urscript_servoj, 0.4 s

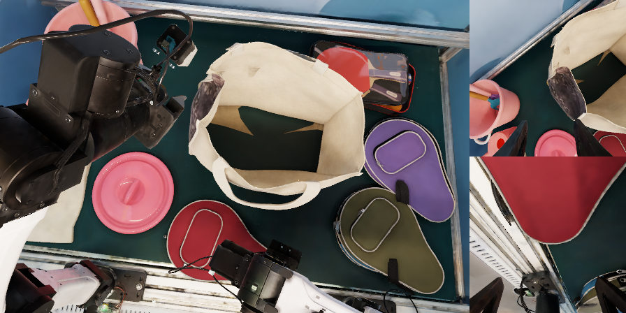R joints 72 90 64 -77 0 -1, 67 -104 88, -7 -23 -97, 95 -30 0, 97. L joints -30 95 126 -77 -7 13, 348 130 387, 67 -23 -71, -55 -80 -25, 49. Camera 150 7 803, 25 2 -97, 11 -99 1
servoj([1.2503, 1.5771, 1.1118, -1.3372, 0.0028, -0.0121]) # right
rq_move(1) # right
servoj([-0.5162, 1.6510, 2.2018, -1.3426, -0.1256, 0.2312]) # left
rq_move(126) # left

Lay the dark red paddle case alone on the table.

halt
